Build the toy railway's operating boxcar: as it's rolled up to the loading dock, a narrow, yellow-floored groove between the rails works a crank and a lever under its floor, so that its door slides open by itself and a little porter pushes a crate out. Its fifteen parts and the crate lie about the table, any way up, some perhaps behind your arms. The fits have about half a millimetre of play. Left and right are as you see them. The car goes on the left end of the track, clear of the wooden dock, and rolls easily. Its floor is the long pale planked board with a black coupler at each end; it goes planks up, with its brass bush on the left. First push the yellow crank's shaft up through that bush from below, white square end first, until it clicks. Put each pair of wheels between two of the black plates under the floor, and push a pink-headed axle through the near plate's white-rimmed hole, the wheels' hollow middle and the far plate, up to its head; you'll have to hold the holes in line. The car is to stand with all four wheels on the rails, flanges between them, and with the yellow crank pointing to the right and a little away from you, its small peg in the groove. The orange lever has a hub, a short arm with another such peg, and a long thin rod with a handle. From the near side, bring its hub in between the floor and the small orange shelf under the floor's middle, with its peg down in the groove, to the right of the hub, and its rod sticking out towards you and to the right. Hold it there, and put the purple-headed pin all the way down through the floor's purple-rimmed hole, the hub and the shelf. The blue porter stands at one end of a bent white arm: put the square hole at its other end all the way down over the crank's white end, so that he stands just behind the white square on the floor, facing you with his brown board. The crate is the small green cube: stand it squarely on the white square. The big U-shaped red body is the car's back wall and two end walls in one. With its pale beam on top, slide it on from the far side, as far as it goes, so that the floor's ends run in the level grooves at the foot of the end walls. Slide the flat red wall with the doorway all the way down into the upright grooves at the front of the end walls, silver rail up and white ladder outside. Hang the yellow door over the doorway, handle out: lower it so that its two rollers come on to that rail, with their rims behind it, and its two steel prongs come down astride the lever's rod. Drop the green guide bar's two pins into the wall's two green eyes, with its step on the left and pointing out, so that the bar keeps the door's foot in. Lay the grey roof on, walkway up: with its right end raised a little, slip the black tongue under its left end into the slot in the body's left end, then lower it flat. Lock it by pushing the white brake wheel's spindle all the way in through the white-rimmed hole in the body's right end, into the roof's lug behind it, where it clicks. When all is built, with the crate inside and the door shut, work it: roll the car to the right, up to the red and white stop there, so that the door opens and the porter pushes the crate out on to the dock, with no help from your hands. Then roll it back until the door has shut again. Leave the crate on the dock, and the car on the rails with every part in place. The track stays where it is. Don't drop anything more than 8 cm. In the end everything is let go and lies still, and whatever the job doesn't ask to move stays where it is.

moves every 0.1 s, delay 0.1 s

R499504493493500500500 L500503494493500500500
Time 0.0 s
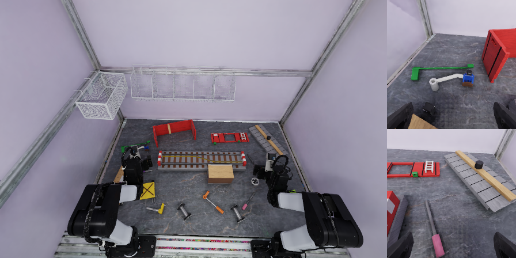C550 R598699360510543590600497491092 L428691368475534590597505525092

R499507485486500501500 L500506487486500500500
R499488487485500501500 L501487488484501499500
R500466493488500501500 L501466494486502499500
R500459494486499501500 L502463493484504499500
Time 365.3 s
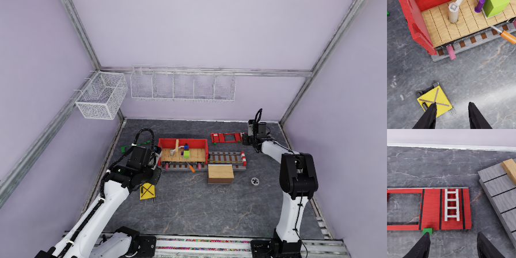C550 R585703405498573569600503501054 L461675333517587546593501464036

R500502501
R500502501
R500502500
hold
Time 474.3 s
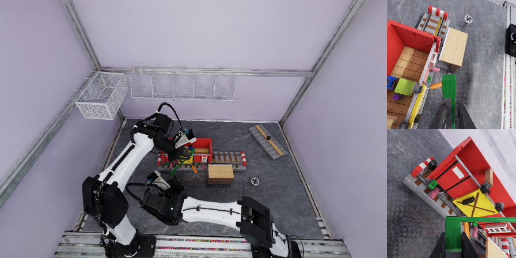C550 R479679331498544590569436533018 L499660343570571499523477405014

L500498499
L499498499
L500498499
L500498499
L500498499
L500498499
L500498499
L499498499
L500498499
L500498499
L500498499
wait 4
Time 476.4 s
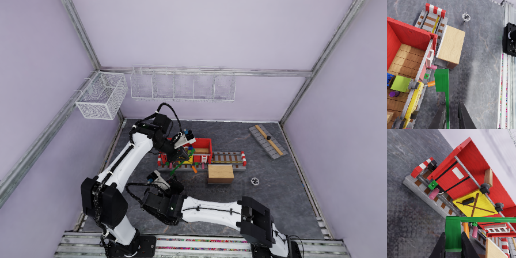C550 R479679331498544590569436533018 L497659341569572498523475406014

R517482500502502509490 L478478496
R524479503504508521490 L477471501500500500511
R527473507506514534490 L477468506502499499511
R512478513508518545490 L467472513506496500521
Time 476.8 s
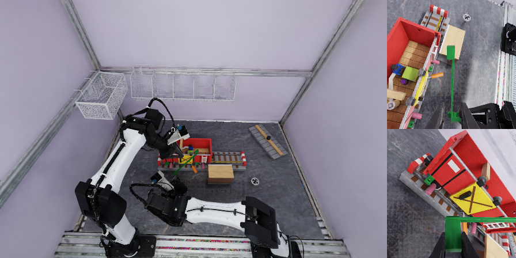C550 R483679331498544590574440531018 L491651342569573500525477406022

R500488516509520549490 L456478519507493501515
R481506518508519548490 L444486521509490502520
R469522519508519546490 L438488521512489504513
R458535517506514536490 L434496516513489506520
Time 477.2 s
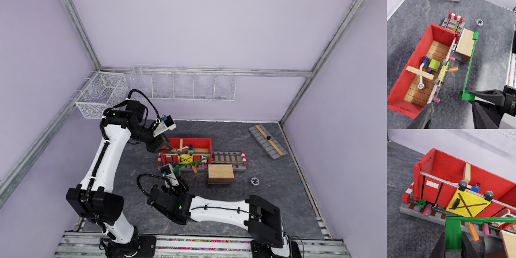C550 R481676336497535594596475512018 L476643349568572515535487407048

R455535515504511529490 L433498511515489508513
R465520516504507522490 L435509504514489509524
R475507517504505517490 L437519502513489510518
R489501520503504511490 L451534496507492508518
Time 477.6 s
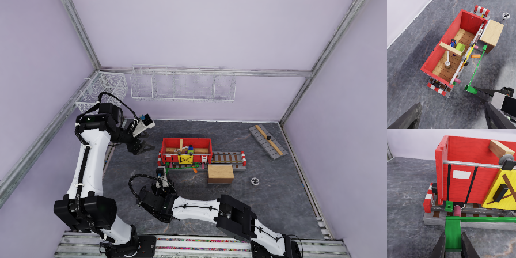C550 R467689341498531595600498503018 L456643352560573533549499413076

R496501523503503507490 L462542493504494506509
R500504521502502503490 L478542491501497504505
R501507517501501500490 L487537491500499503500
R499507509 L493524494501500502500
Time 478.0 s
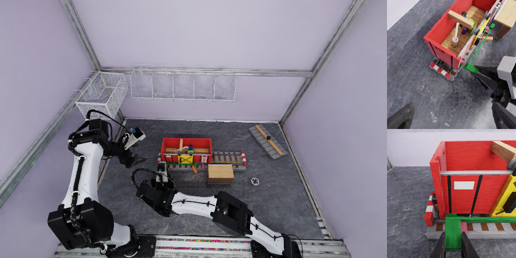C550 R466689347499529596600505499018 L446657347555575536555500417089

R497506503 L495517496500500502500
R496503500 L495508499
R496503499 L495504501
R496503499 L495502502
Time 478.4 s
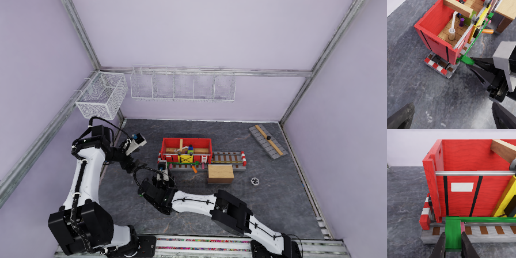C550 R467690349500528596600503498018 L446663345555576535555499416089

R496503499 L495502501
R497503499 L495502501
R497503499 L495502501
R498502499 L496502501
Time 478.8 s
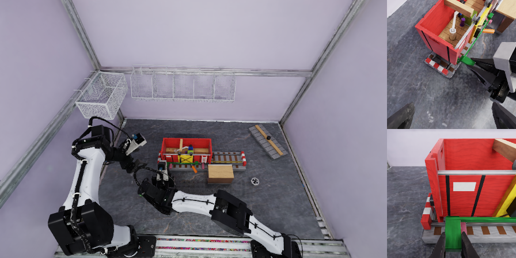C550 R466690349500528596600504499018 L445663345555576536555500416089

L497501500
L498501500
hold
hold
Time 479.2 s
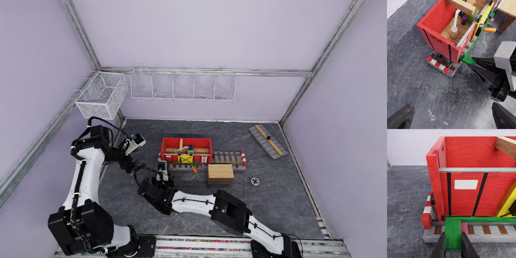C550 R466691349499529596600504500018 L444663345554576536555501417089

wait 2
R500501504501500499490
R500503508502501499490
R500504507
R501503506
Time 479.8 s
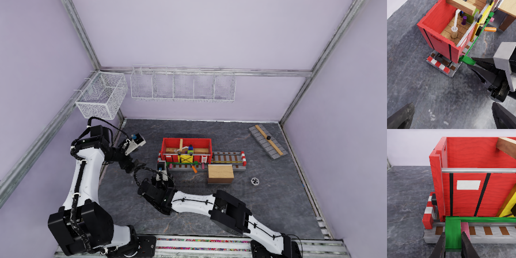C550 R465691349499528596600503500018 L444663345554576537555501417089

R503500505
R504499505
R504499504
R504500504
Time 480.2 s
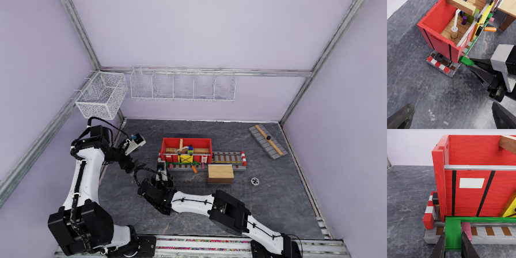C550 R465691350499527596600503500018 L444663345554576537555501417089

R503500503
R503500502
hold
hold
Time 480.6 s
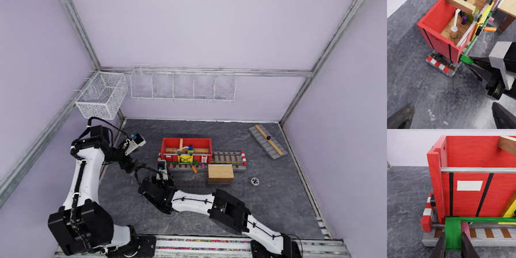C550 R466691351499527596600503500018 L444663345554576536555501417089

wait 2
R501501501
R502502502
R501502501
R501502501
R501503501
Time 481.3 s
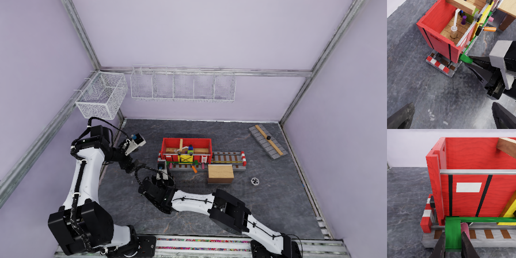C550 R466691351500527596600503499018 L444663345554576536555501417089

R501503500
R501503500
R501503500
R501503500
R501503500
R501503500
R501502500
R501502500
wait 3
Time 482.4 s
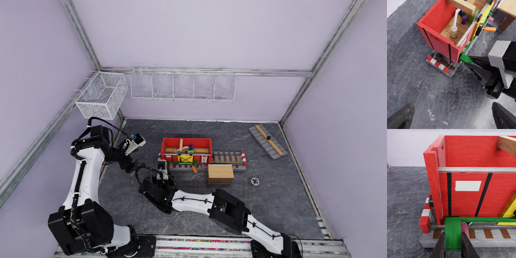C550 R466692351500527596600503499018 L444663345554576536555501417089

hold
R499502500
R499504500
R499506500
R499507499
R499507499
R499510499
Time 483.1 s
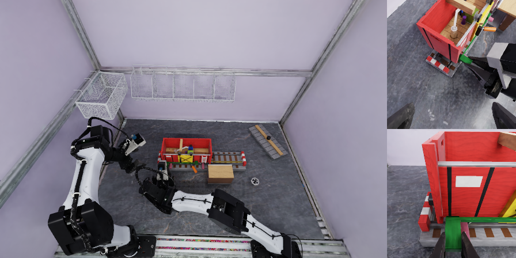C550 R466693351500527596600503499018 L444663345554576536555501417089

R499509499
R499509499
R499509499
R499509499
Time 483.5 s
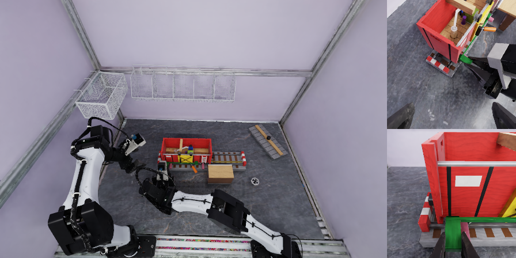C550 R466693351501526597600503499018 L444663345554576536555501417089

R499509499
R500509499
R500508499
R500507499
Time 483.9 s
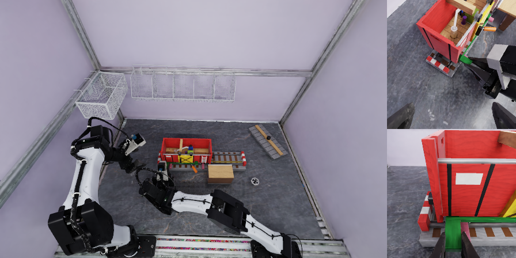C550 R466694351501526597600502499018 L444663345554576536555501417089

hold
hold
hold
R497501499500500499490
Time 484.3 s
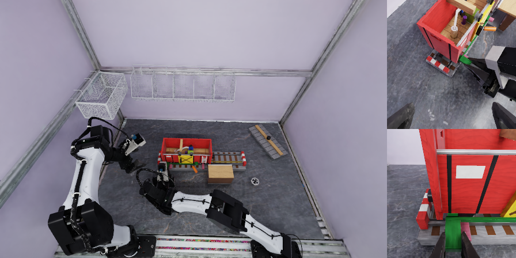C550 R466695351501526597600503499018 L444663345554576536555501417089

R495501498
R492501498
R490501498500500498490
R488501497
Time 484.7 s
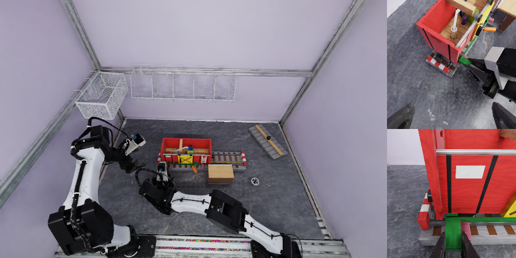C550 R465695351501526597600503498018 L444663345554576536555501417089

R488501497
R488501497
R488501497
R488500497
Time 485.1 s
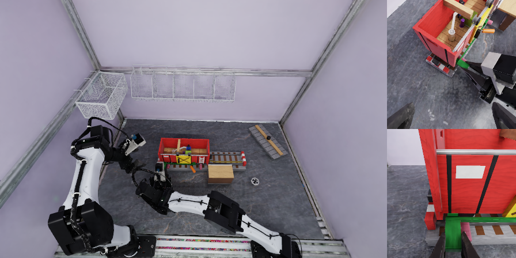C550 R462695351502526597600503498018 L444663345554576536555501417089

R488499498499499499490
R491500498
R494500498
R496500498
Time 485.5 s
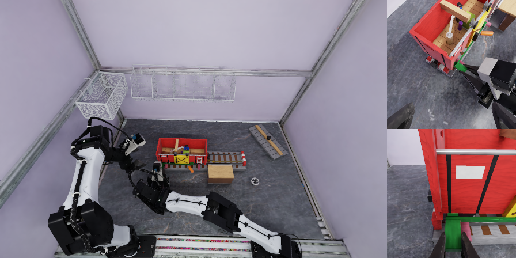C550 R460695351502526597600503498018 L444663345554576536555501417089

R496500498
R496500498
R496500498
R497500498
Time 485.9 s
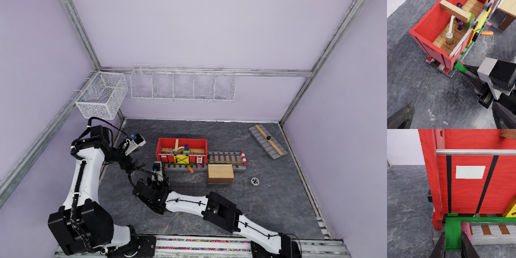C550 R460695351502526597600503497018 L444663345554576536555501417089

R497500498
R498500499
hold
hold
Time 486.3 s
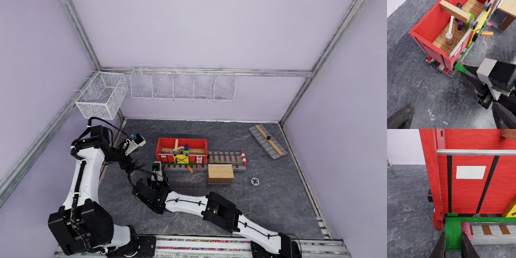C550 R460695351502526596600503497018 L444663345554576536555501417089

hold
R499500500500499500536
R499500500500499500536
R500499500501500500527
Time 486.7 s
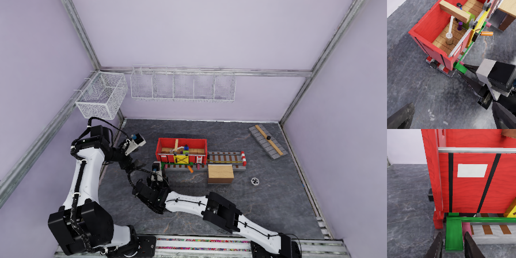C550 R459696351501527596600502499038 L444663345554576536555501417089

R502494500
R502492501502502502500
R503492501502502502500
R503492501502502502500
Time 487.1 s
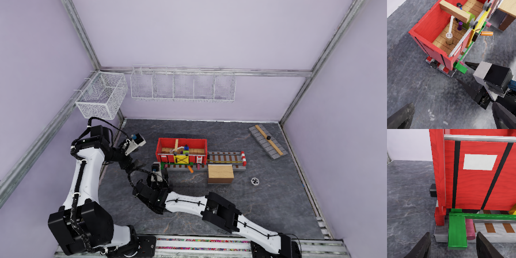C550 R459697351500528596600501500052 L444663345554576536555501417089

R502492501502502502500
R502492501
R502492500
R501493500
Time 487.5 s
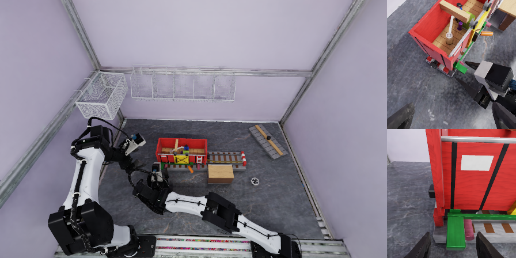C550 R459697351501527596600501499052 L444663345554576536555501417089

R500494500
R500495500
R500495500
R500495500
R500495500
R499495500
R499495500
R499495500
R500495500
R500496500
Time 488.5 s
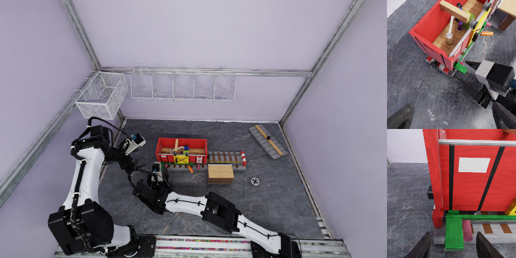C550 R460697351502526596600502498052 L444663345554576536555501417089

R500497500
hold
R500503500
R500503500
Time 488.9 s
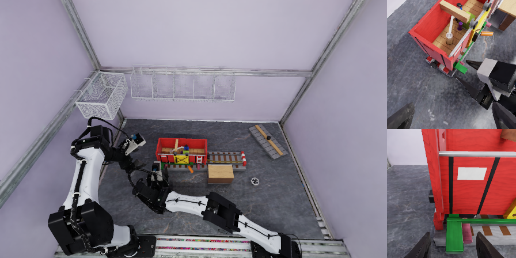C550 R459695351501526597600503498052 L444663345554576536555501417089

R500503500
R500503500
R500503500
R500503500
R500503500
R500503500
R500503500
R501501493499500498500
R503500486499500497500
R506499480499501495500
R506497474499501494500
R504486472500501497500
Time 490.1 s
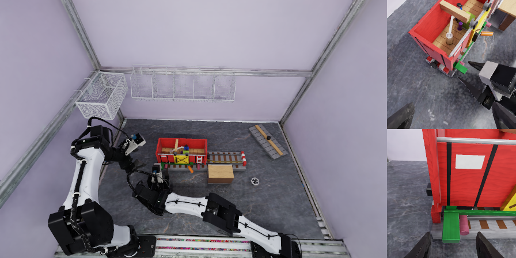C550 R460697348502528596600499498052 L444663345554576536555501417089

R504477474500501500500
R511458489500502501500
R518443504499503501500
R531431523498505502500
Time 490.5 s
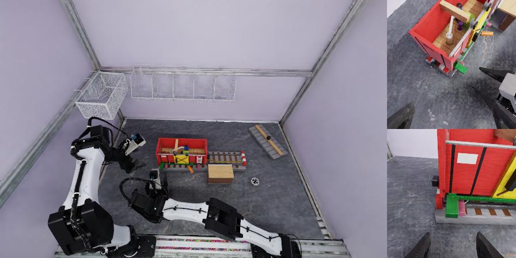C550 R460693341501530596600497500052 L444663345554576536555501417089

R541428537497506502500
R552438551495507501500
R557452556493507499500
R559469554491505496500
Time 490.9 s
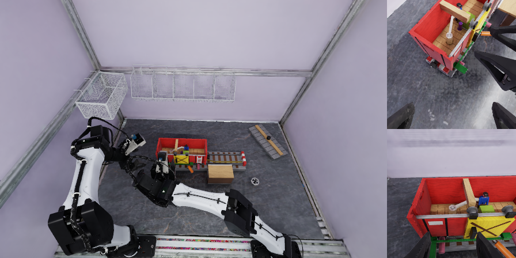C550 R473668352507531595600505491052 L444663345554576536555501417089

R559479551490503495500
R561486547490502495500
R562486547490502497500
R565487545491502498500
